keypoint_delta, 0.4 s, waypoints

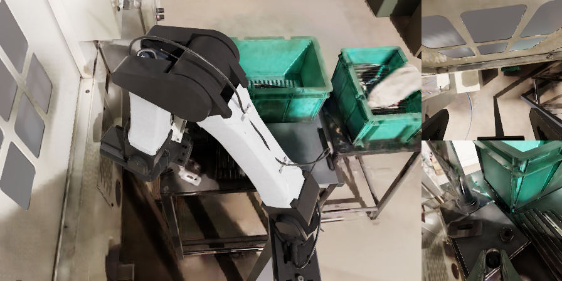R -59 674 463, 32 50 81, 91 10 -41, 17. L -116 304 -226, -49 87 1, 2 0 100, 92. Camera 776, 1 84 54, 100 -1 0

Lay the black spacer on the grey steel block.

R483515511506471510483464525 L500500500500500500500500500
